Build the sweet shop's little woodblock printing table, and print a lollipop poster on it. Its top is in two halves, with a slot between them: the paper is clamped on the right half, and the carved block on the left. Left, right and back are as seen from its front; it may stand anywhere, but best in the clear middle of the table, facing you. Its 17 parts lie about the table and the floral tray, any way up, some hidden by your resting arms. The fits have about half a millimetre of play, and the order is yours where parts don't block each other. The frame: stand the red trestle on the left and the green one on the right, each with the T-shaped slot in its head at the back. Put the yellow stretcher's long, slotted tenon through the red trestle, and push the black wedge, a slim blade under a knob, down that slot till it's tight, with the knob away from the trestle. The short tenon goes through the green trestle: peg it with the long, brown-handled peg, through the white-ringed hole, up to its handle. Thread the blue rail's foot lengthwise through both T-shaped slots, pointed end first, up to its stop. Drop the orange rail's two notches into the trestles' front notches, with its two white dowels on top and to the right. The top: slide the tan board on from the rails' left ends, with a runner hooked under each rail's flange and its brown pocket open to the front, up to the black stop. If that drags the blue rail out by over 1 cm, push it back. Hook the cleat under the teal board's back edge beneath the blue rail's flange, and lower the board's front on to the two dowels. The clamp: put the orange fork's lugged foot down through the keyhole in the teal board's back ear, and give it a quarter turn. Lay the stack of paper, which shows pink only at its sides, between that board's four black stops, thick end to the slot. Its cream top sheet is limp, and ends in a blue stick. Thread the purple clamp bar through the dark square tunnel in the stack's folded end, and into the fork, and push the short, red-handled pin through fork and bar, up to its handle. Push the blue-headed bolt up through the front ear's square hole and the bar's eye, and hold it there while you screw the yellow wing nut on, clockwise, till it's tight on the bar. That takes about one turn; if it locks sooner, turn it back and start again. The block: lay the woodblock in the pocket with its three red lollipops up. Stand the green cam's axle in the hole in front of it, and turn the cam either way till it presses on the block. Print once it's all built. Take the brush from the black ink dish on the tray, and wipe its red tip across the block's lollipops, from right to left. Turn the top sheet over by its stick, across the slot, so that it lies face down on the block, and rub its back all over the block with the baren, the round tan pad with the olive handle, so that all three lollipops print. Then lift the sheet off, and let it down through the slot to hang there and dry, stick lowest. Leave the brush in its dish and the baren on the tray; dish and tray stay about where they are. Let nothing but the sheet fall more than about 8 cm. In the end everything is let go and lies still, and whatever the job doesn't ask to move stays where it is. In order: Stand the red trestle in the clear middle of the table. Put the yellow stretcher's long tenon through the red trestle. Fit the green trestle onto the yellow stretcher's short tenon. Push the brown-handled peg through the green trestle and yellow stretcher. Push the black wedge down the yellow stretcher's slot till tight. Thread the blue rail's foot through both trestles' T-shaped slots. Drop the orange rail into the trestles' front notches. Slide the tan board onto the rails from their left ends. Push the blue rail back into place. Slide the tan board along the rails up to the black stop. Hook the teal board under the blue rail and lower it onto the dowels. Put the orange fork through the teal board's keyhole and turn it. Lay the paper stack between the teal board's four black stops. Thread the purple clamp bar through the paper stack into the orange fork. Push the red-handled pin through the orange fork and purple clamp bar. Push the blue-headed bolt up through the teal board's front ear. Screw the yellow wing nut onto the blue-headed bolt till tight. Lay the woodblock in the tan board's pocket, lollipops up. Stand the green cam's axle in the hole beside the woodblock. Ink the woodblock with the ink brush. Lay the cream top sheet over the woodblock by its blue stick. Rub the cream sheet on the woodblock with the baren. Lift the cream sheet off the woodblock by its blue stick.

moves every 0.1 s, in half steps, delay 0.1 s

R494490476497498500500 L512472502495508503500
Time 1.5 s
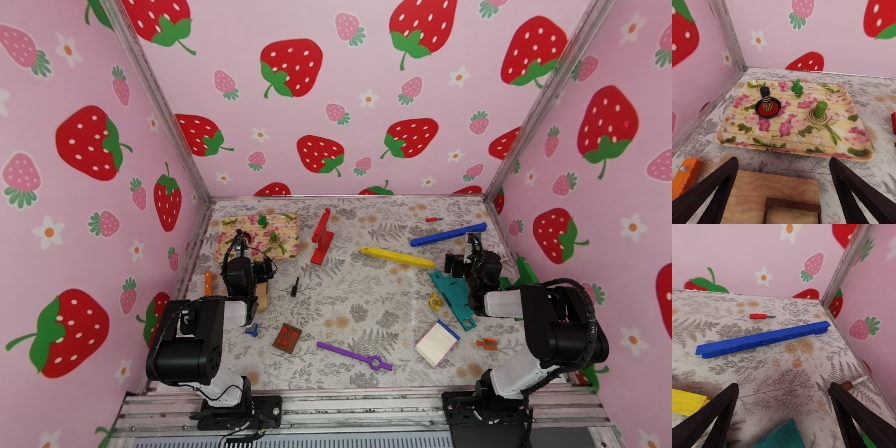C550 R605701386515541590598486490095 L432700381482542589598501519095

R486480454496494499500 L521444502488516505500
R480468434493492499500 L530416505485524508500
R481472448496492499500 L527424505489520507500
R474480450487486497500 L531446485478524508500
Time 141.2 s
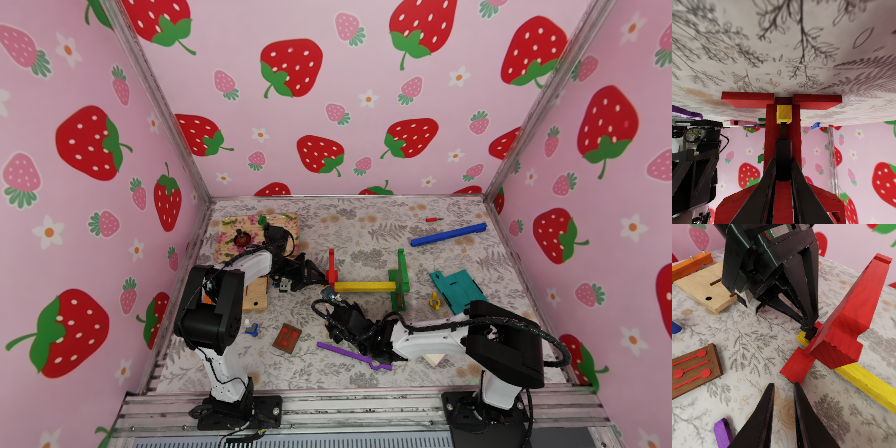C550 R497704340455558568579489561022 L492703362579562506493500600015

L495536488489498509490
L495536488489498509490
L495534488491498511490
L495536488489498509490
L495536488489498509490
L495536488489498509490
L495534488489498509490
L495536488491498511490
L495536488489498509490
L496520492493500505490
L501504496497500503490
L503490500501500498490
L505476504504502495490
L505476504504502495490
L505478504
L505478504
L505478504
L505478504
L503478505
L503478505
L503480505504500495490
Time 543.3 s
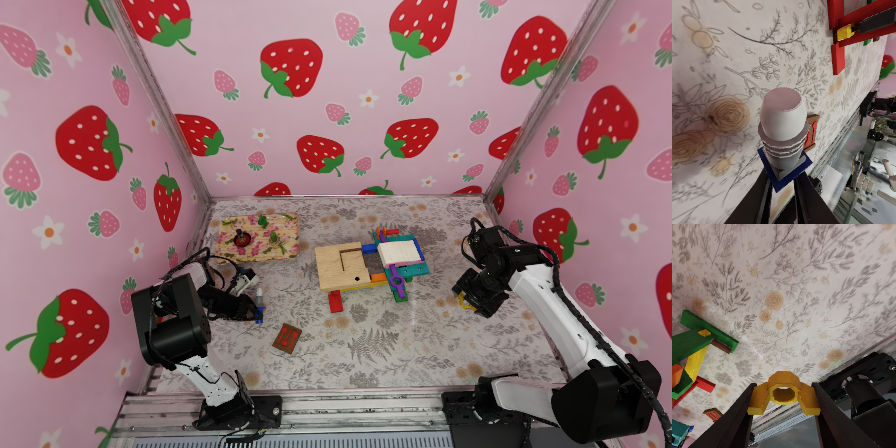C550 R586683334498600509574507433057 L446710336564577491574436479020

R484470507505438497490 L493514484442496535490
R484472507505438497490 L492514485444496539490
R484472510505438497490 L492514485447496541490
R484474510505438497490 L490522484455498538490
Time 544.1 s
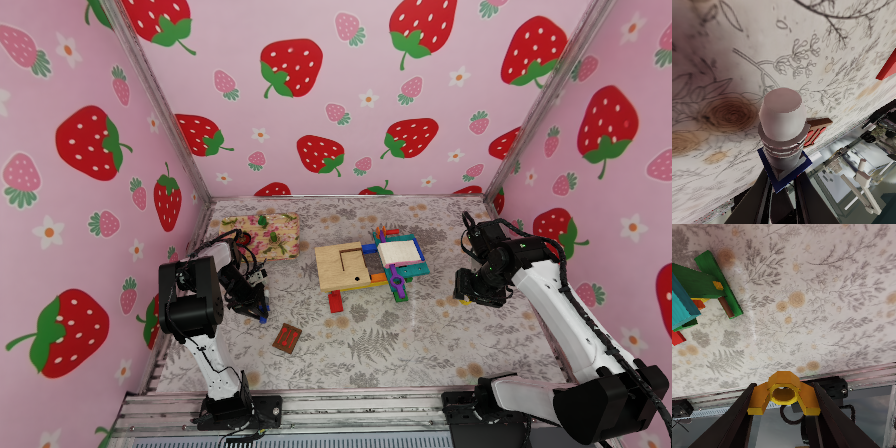C550 R583676334498599511599504483057 L448713337545582464588453501020

R481480516504438495490 L486536488492502509490
R480480517504438495490 L488532487494504508490
R480480517504438495490 L488528487494504508490
R480482517504440495490 L488524487494504508490
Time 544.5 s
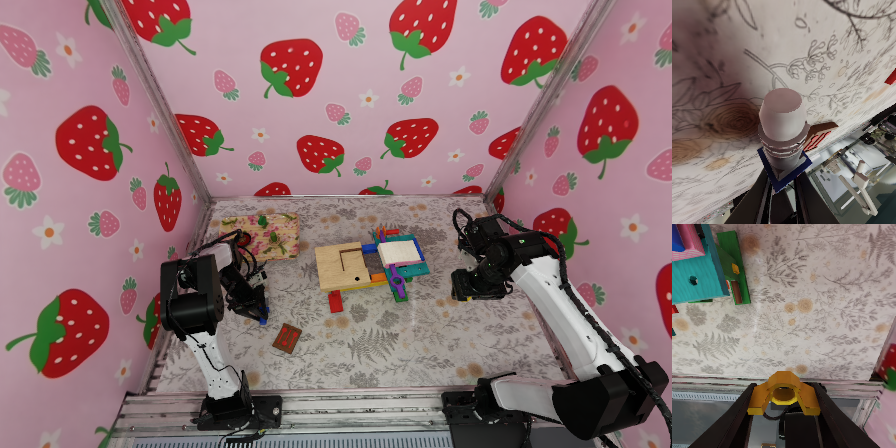C550 R582673335498599511599501511057 L447715337544582464588453502020

R479482519504440498490 L488522487494504508490
R479482519504438498490 L489522485494504508490
R476482519504438498490 L489522485492504506490
R473482519504438498490 L490518487493504505490
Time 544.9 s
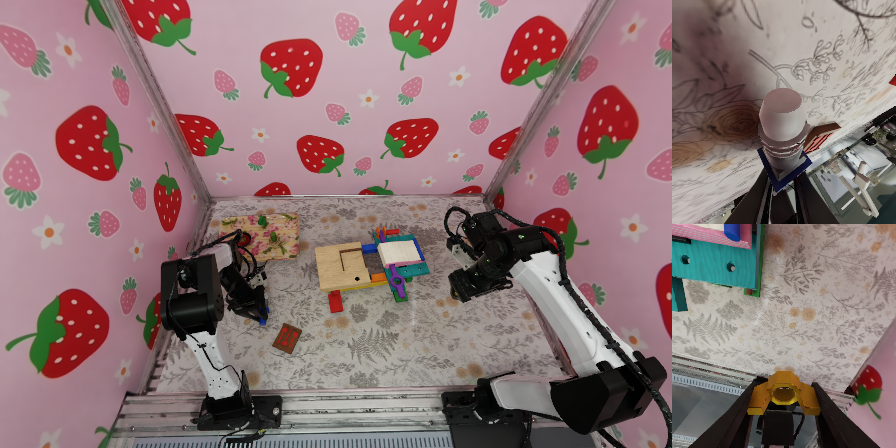C550 R580670336498599512593498538057 L447716336543582463589455502020

R473482519504438498490 L492510494496502505490
R472484521503438497490 L497504497
R472484521503438497490 L497500500
R472486521503438497490
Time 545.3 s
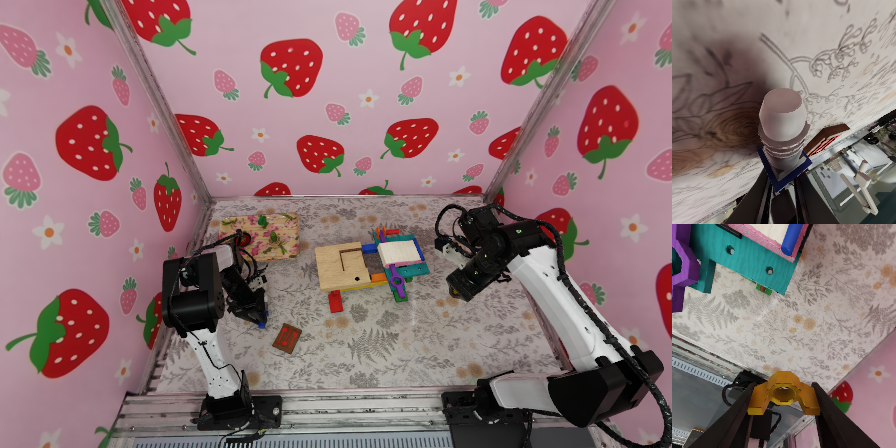C550 R578668338497599512578495562057 L446718335542582461590456502020

R472486521504440498490
R472486521504440498490
R471486522504438498490
R469488524503438497490
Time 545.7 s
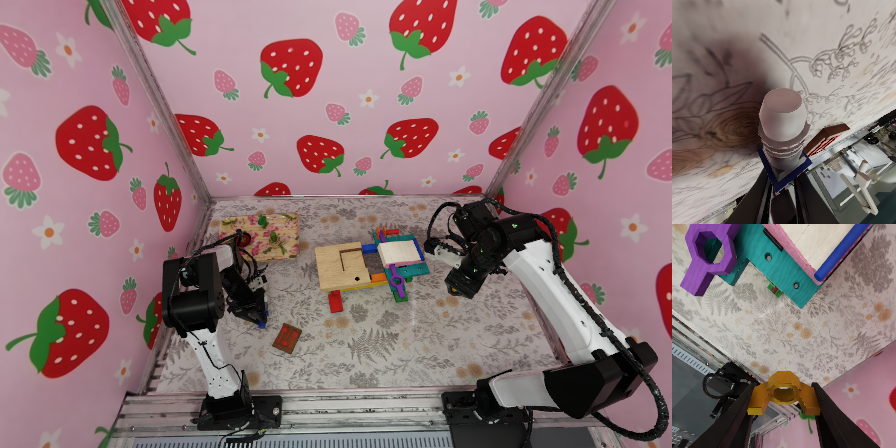C550 R575666340497599513558491581057 L446718335542582461590456502020

R469490524503438497490
R468492525503438497490
R467492524503438497490
R465492526503438497490
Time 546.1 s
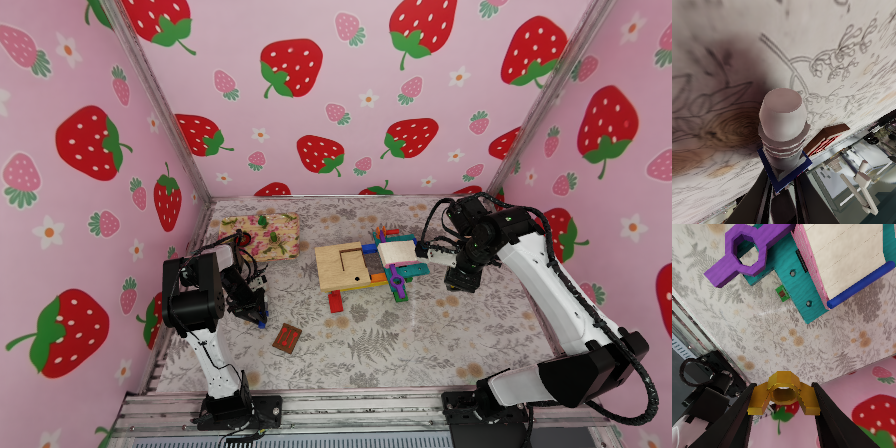C550 R573664343497599513533489594057 L446718335542582461590456502020

R465492526501438498490
R464494527501440498490
R464496527501440498490
R461500527500438497490
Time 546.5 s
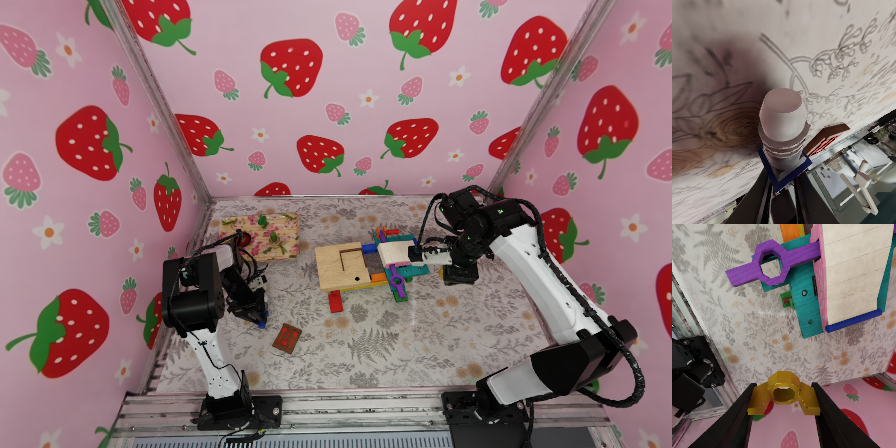C550 R569663346497599513505487599057 L446718335542582461590456502020

R460502529500438497490
R457504532500438497490
R459506533498442499490
R468506525498456499490
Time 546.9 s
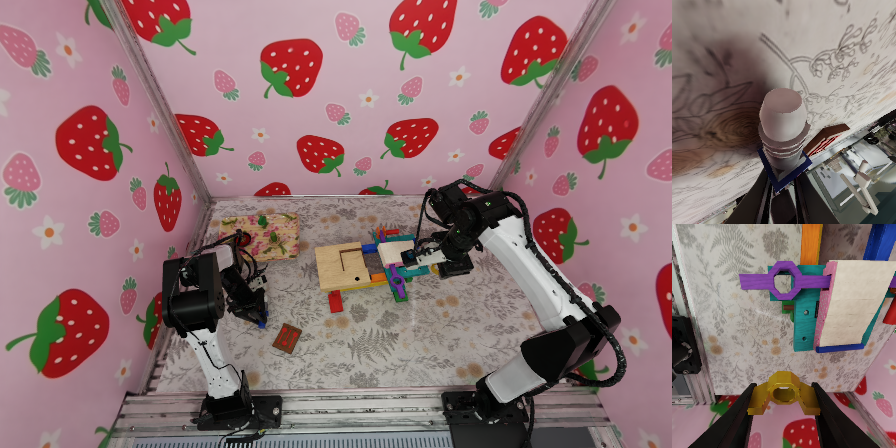C550 R565663351497599512477487597057 L446718335542582461590456502020

R471508522497464500490
R472508518497470500490
R472508518499474502490
R472512518496476502490
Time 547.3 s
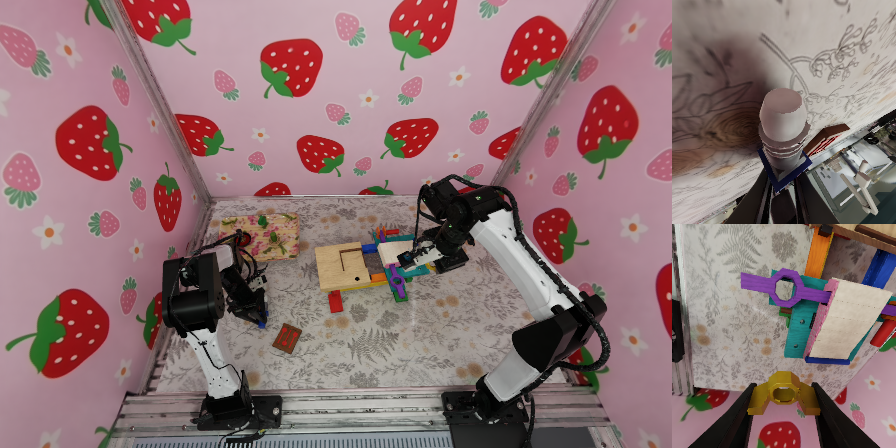C550 R563664353497599512464488592057 L446718335542582461590456502020

R473512519496478502490
R474510522497480503490
R475510518497482503490
R478508510497486503490
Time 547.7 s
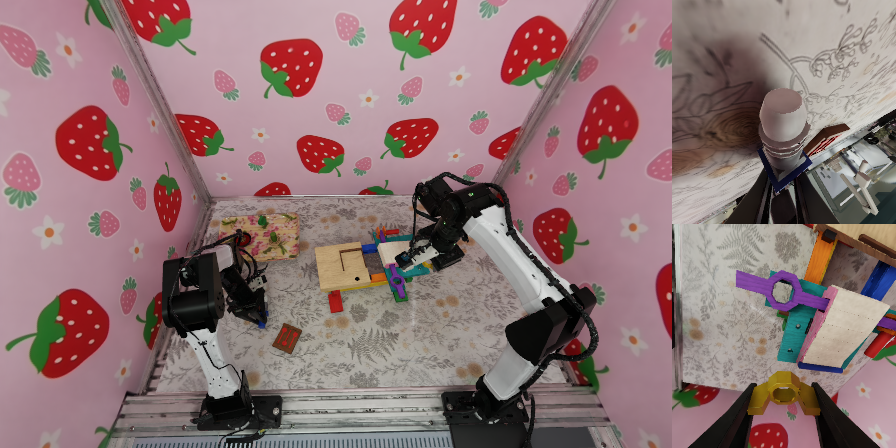C550 R561665356497599510457489589057 L446718335542582461590456502020

R478506508497490503490
R481506507497492503490
R482506506499494504490
R483506504497494503490
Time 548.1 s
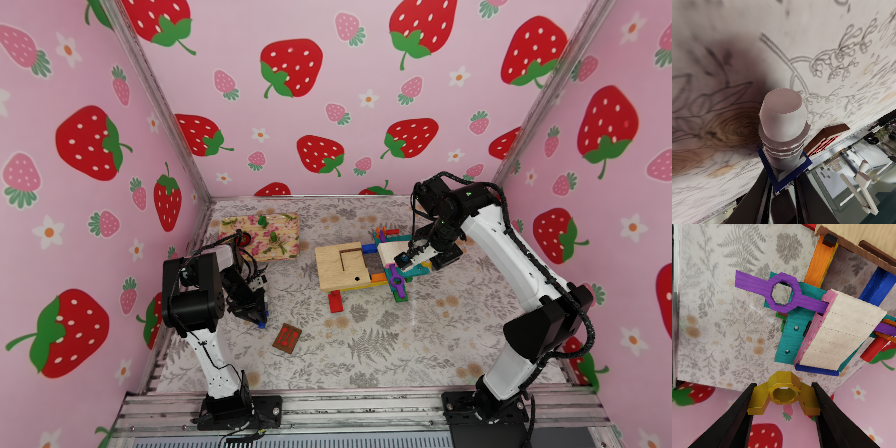C550 R561665356497599511454489588057 L446718335542582461590456502020

R485506506497496503490
R485506506497496503490
R489504504
R492500501
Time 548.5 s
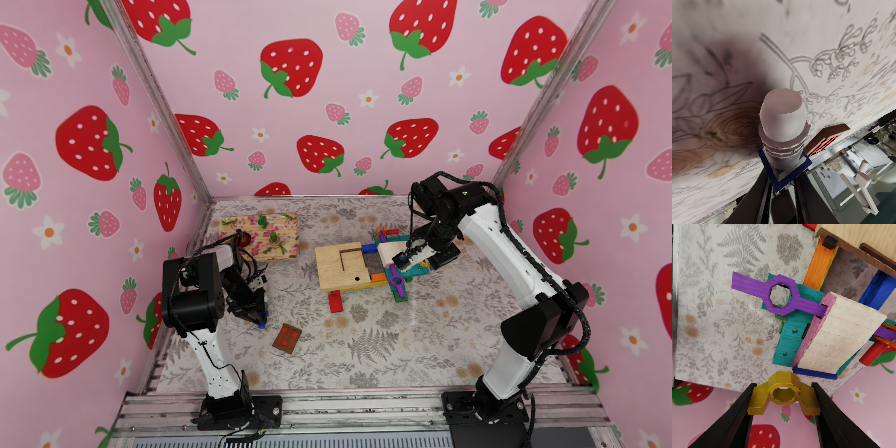C550 R560666357498600509453491588057 L446718335542582461590456502020

R493498499
R496498499
hold
hold
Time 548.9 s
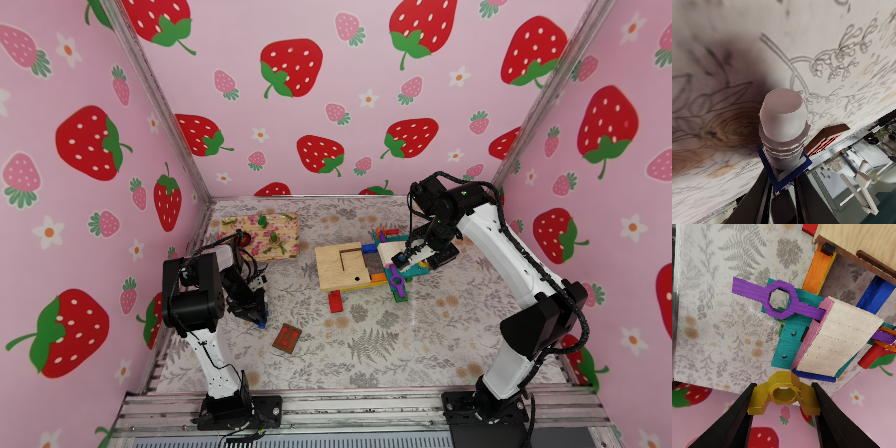C550 R559666356496600509452490587057 L446718335542582461590456502020

hold
hold
L500500500500500500514
L500500500500500500512
L500500500500500500511
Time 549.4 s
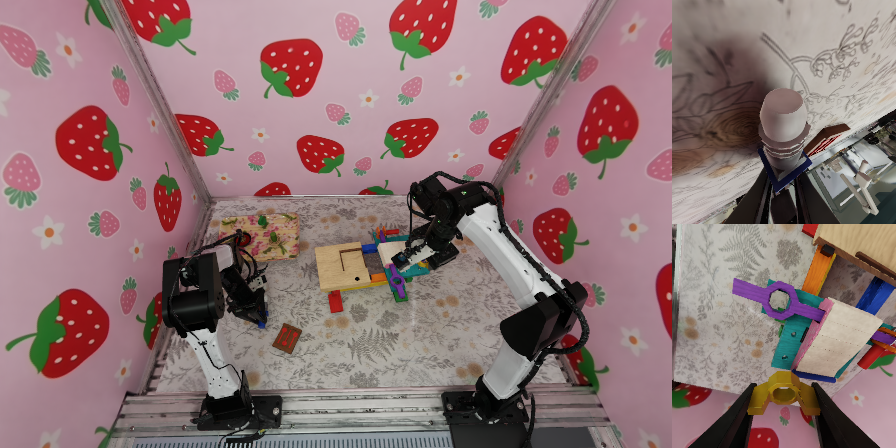C550 R559666356496600509452490587057 L445718335539583460591458502032

L506498502
L509498502
L509498502
L509498502
L507498501
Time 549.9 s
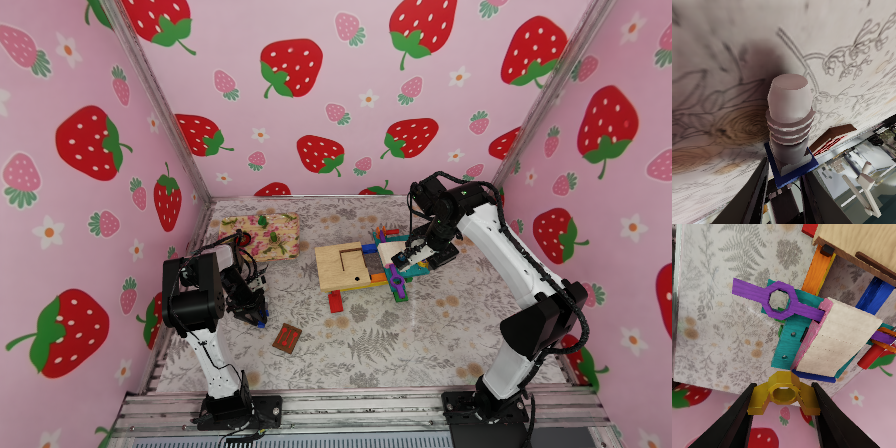C550 R559666357496599509452490587057 L445718335539583460591458502032

L506498502
L504498501
hold
hold
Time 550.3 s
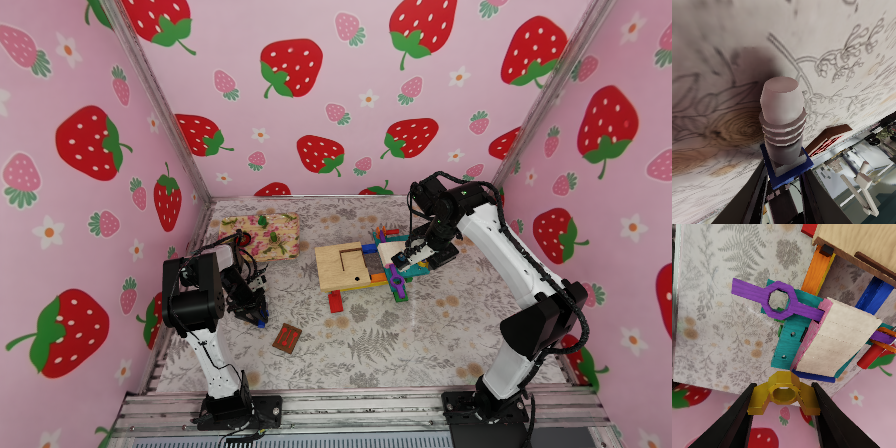C550 R559666357496599509452490587057 L446718335541583461590457503032

hold
hold
L498498499508494499500
L497496497518486500500
L495494496527480499500
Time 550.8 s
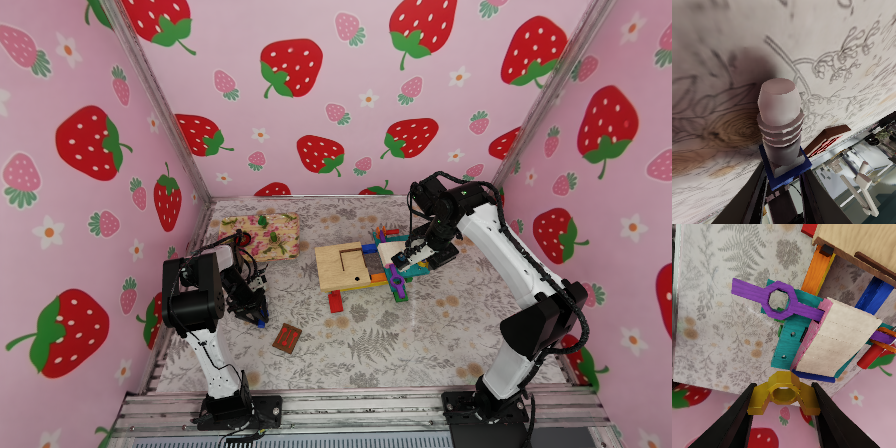C550 R559666357496599509452490587057 L446718335542583463590456502032

L493492502531476500500
L492496509533476501500
L494500510531476500500
L495504512523482501500
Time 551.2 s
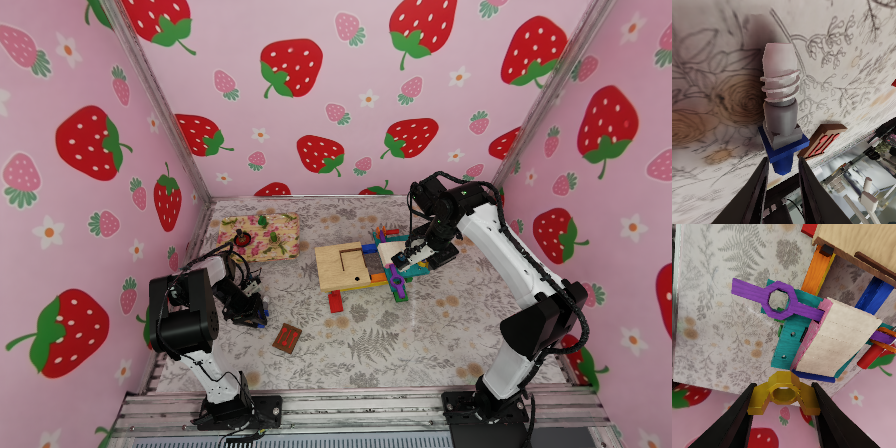C550 R559666357496599509452490587057 L446716333545587481589455505032

L496504515516488500500
L497506516509494502500
L498506509504494501500
L497504503
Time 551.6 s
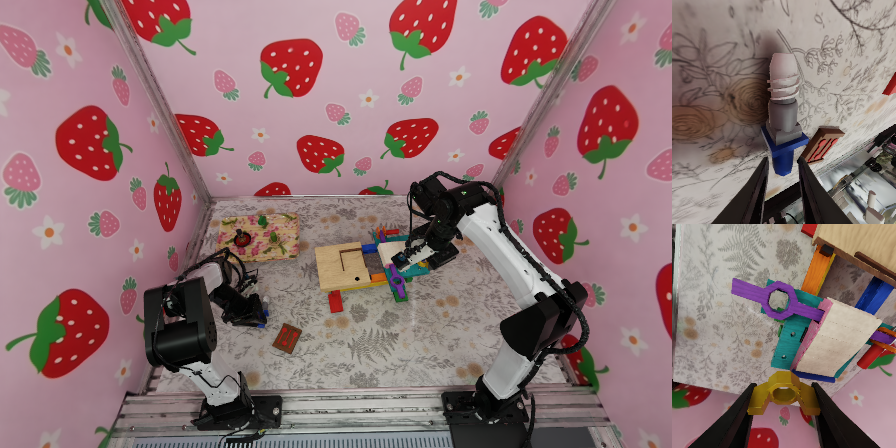C550 R559666357496599509452490587057 L445716334545588487589455506032

L499504502
hold
L497500503
hold
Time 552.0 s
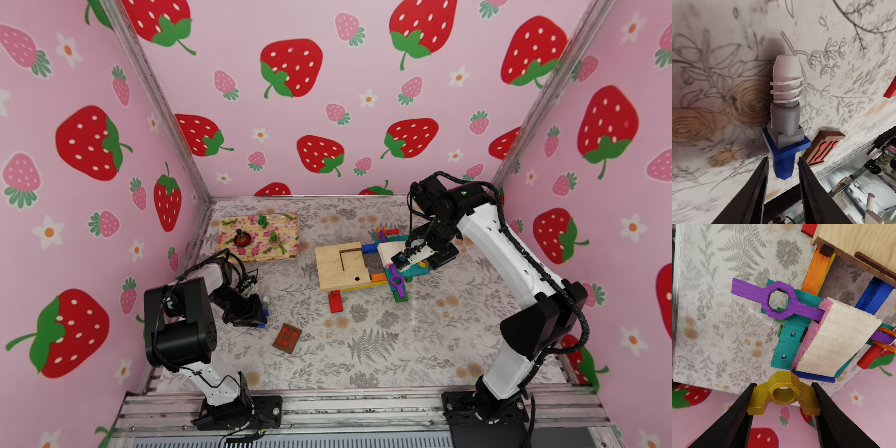C550 R559666357496599509452490587057 L445717334545588488589455507032

hold
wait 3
L503502497500502500500
L507502495501504498500
L508504494
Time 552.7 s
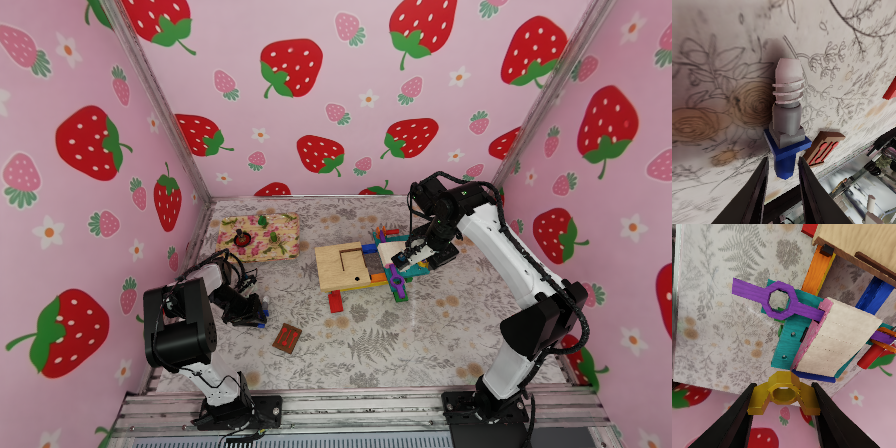C550 R559666357496599509452490587057 L445717334545588489589455508032

L508504496
L506504500
L504502501
hold
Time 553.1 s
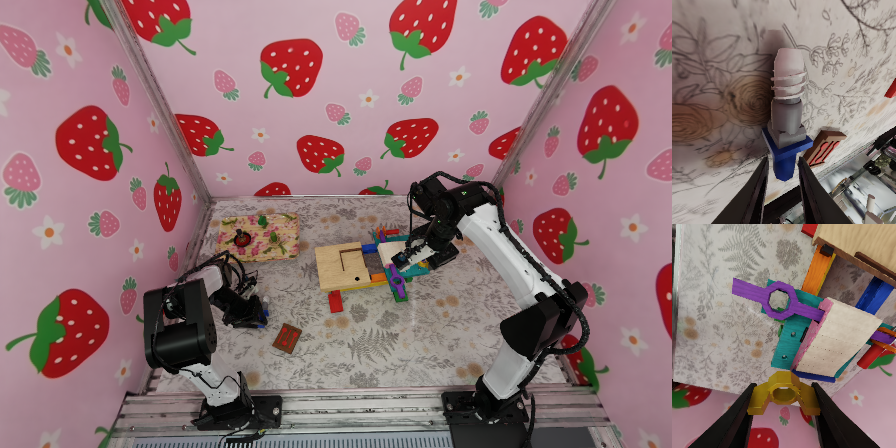C550 R559666357496599509452490587057 L446717334546588489589455508032

hold
hold
L503500500502504501468
L503500500502504501468
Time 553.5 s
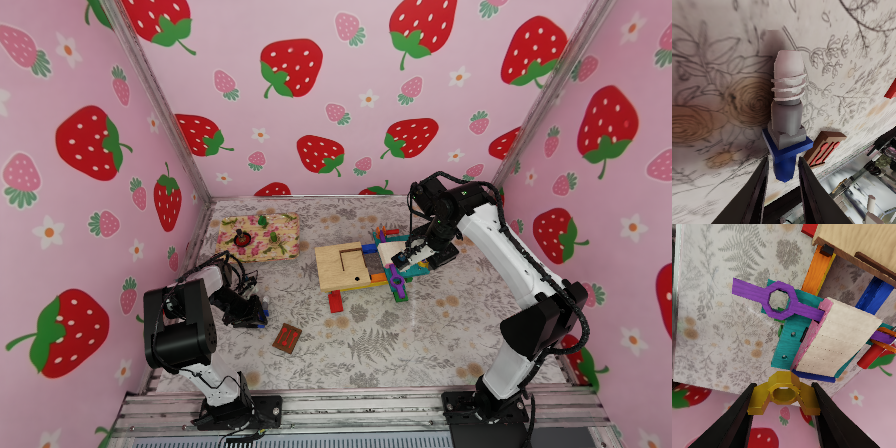C550 R559666357496599509452490587057 L446717334546588489589455508021

L503500500502504501480
L500500500500504500480
L500500500500502500480
L500482500
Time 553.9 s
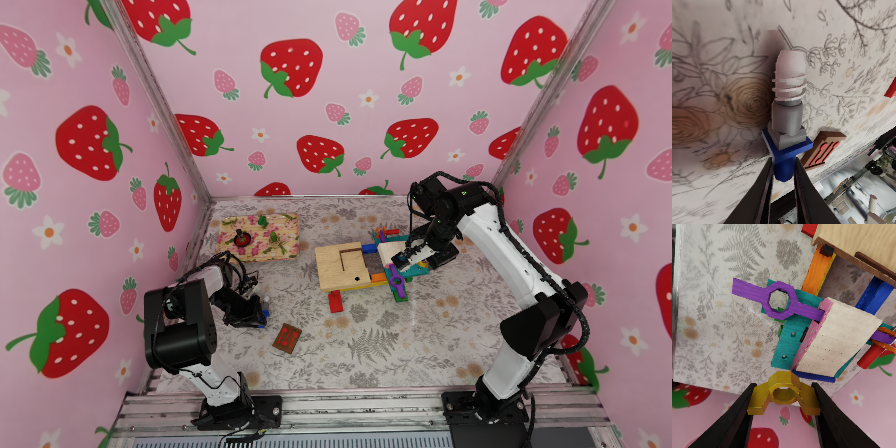C550 R559666357496599509452490587057 L446717334546588489589455506021

L499464502
L499448502
L499438502
L500454497
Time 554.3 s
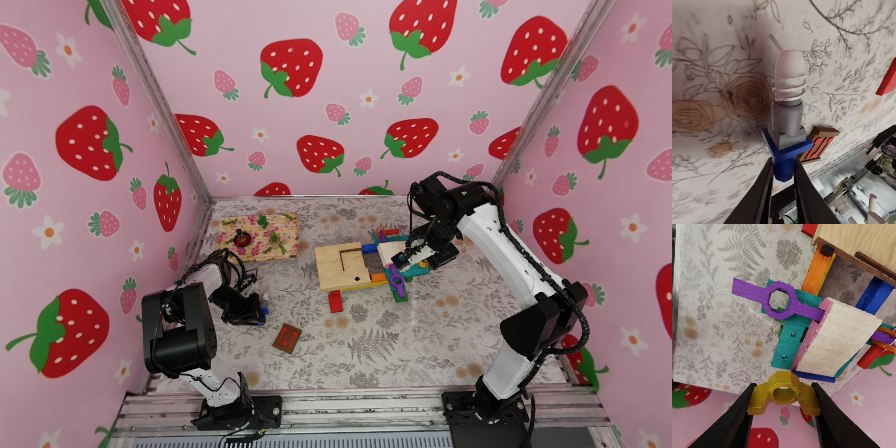C550 R559666357496599509452490587057 L446712335545589491589455505021

L502474491
L502488488493500499490
L501492493
L500494497
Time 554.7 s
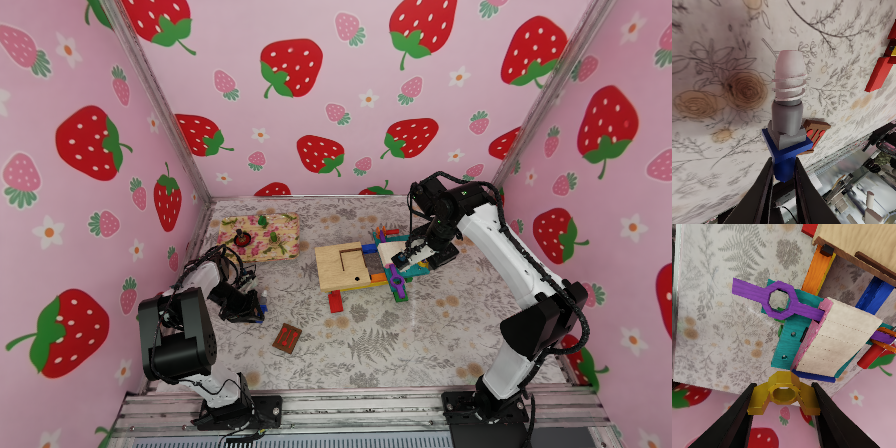C550 R559666357496599509452490587057 L446709334545589490589455506021

L500494497
L500494500
L499496502
hold
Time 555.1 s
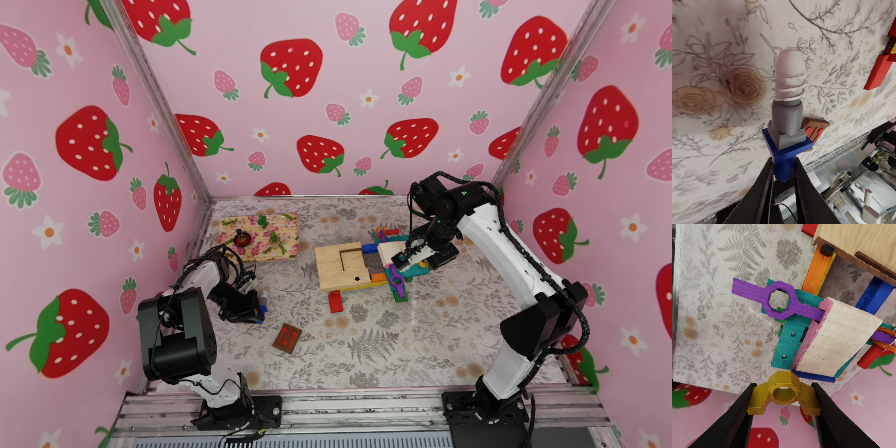C550 R559666357496599509452490587057 L446709334546588489589455506021

hold
hold
hold
L504474517510498503490
L509446533520496504490
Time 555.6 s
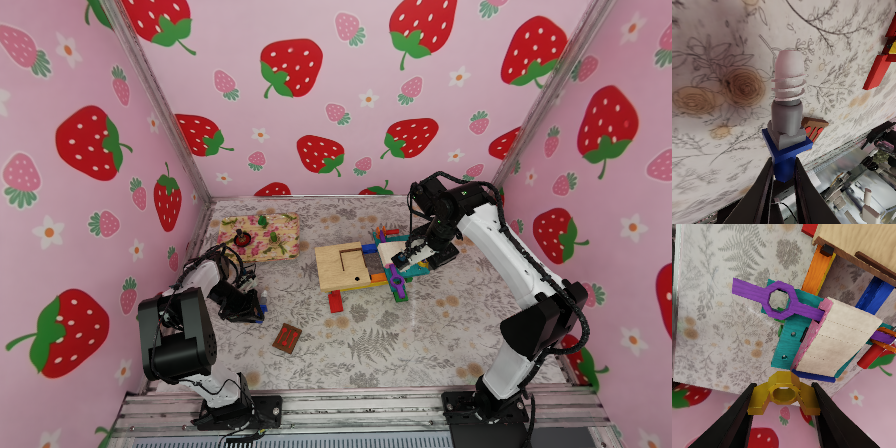C550 R559666357496599509452490587057 L446708334545588489589455506021

L514420546530494507490
L517406545535494508490
L523410535532494509490
L525416529530494507490
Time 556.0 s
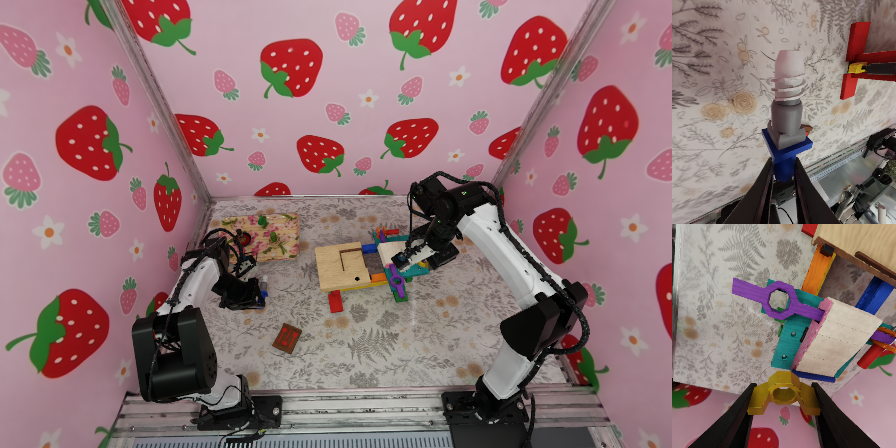C550 R559666357496599509452490587057 L449694341541591506591459498021

L525422523530494507490
L525424523532496509490
L523426522533496510490
L525428523536498510490
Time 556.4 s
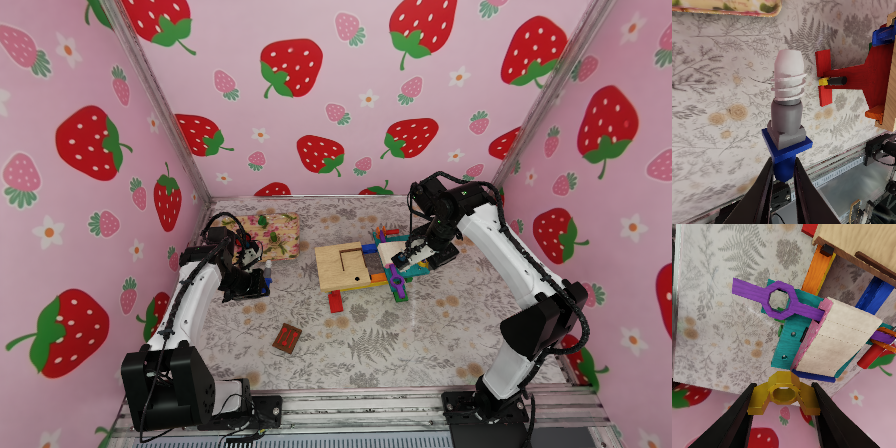C550 R559666357496599509452490587057 L454682343537591520593464490021

L523432522538498508490
L523434522539498509490
L524434528542498509490
L526434535545498509490
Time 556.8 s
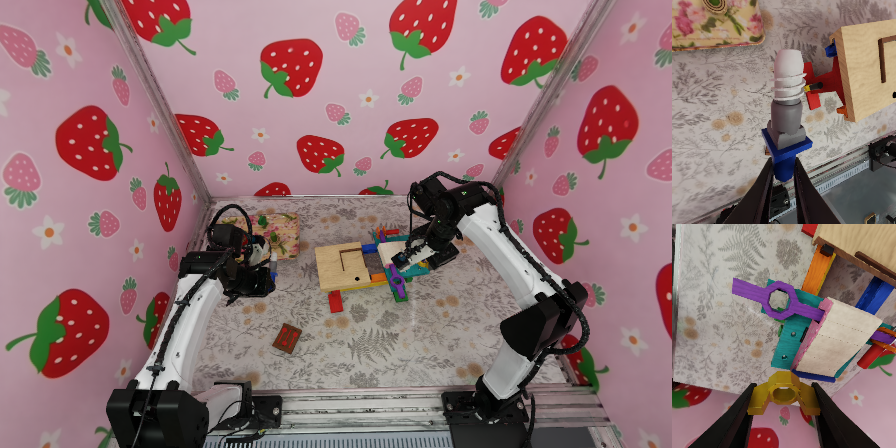C550 R559666357496599509452490587057 L460673341534589531594470482021

L526434538547498506490
L526434540550496506490
L528432542551496504490
L529434540550496503490
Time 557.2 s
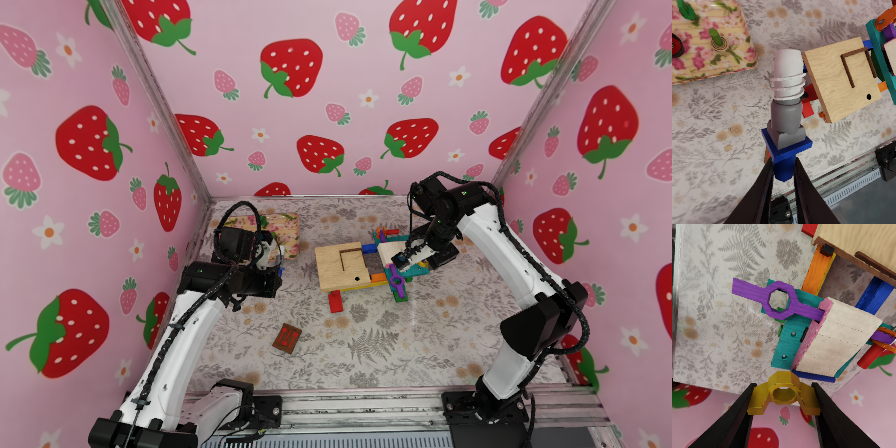C550 R559666357496599509452490587057 L465665342532583546594478474021

L531440541550496500490
L533442541548496499490
L536446541551494496490
L542444540552494494490
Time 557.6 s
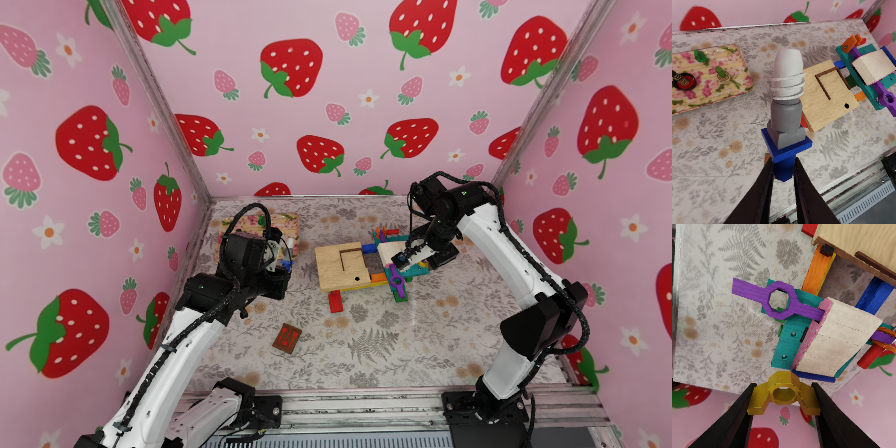C550 R559666357496599509452490587057 L472658342534574558593484466021

L546442541552492491490
L549438541553492487490
L556438542553490484490
L559440539552490481490
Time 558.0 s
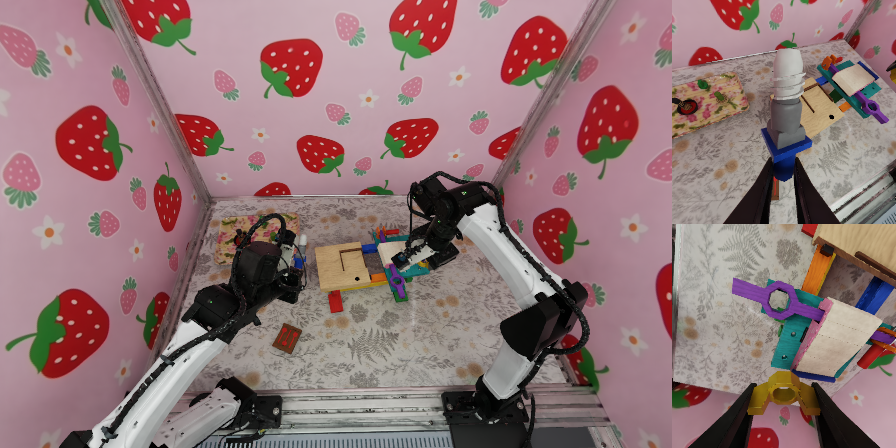C550 R559666357496599509452490587057 L480655343536563569591491461021

L571444534553490477490
L576448530553488474490
L581456521549488470490
L581460519545486468490
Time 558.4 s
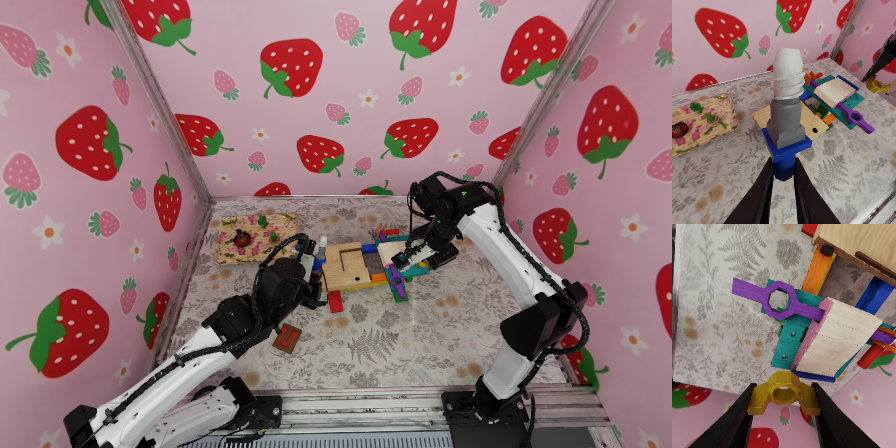C550 R559666357496599509452490587057 L493654342541549577589495455021

L556460524537484468490
L555472518531484469490
L558478509529486469490
L549482507523488472490
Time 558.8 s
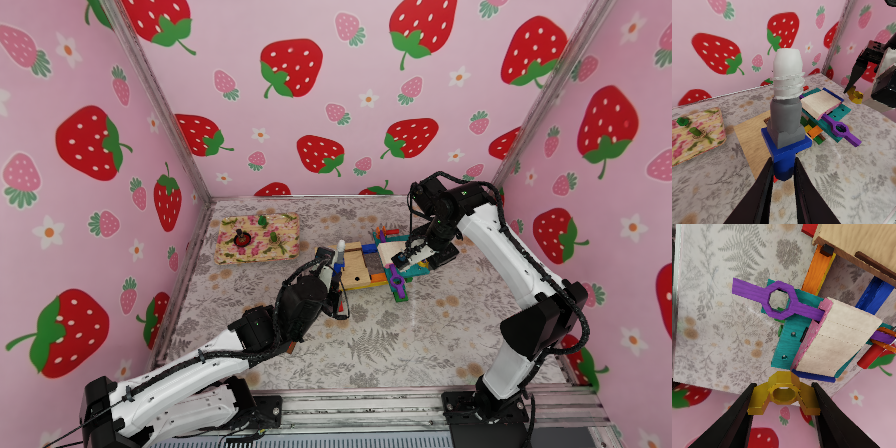C550 R559666357496599509452490587057 L504655341543537582589495455021

L550496500519490474490
L548500499519488471490
L540498499516488474490
L544510495513490475490
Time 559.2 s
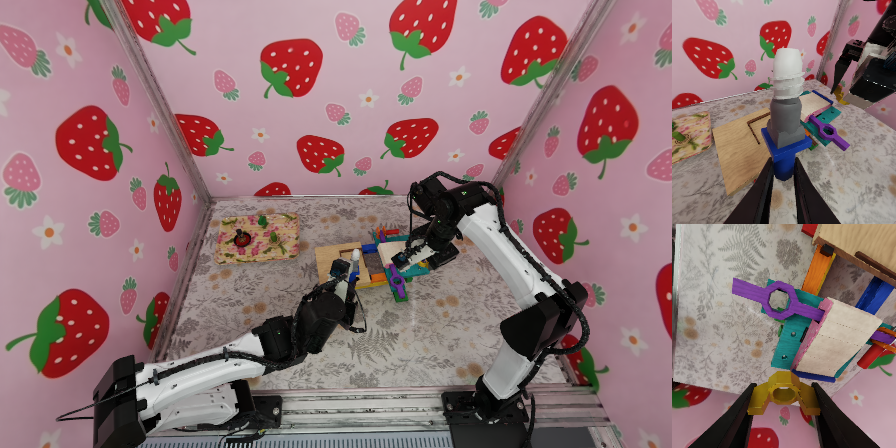C550 R559666357496599509452490587057 L513661338545532583588495454021

L542512494513490475490
L534508494512492476490
L533520491510494479490
L533522491508492478490
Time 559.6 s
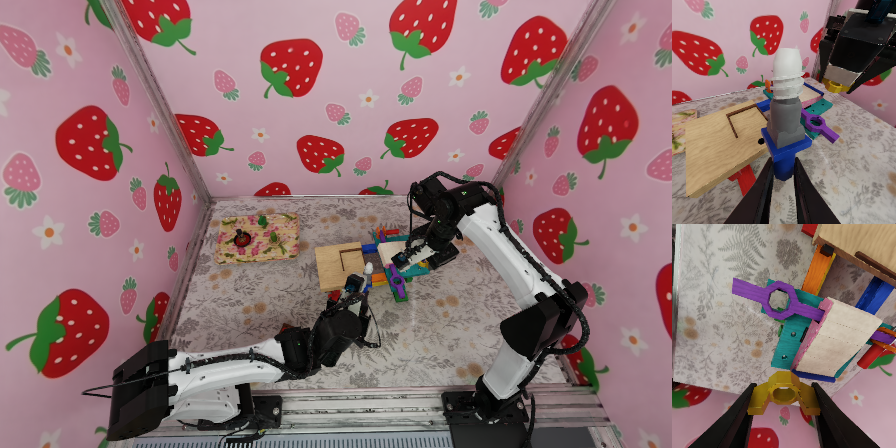C550 R559666357496599509452490587057 L518668335546530584588495453021

L531516492508492478490
L530530489507494482490
L527532489507494482490
L521524494505494481490
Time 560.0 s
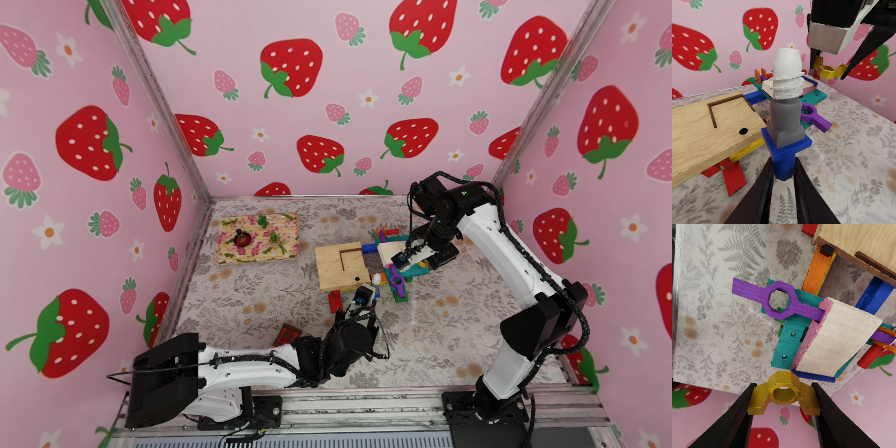C550 R559666357496599509452490587057 L524676331547529583588496452021

L521534491503494484490
L521538491503494484490
L519530493503494484490
L515542492502496488490
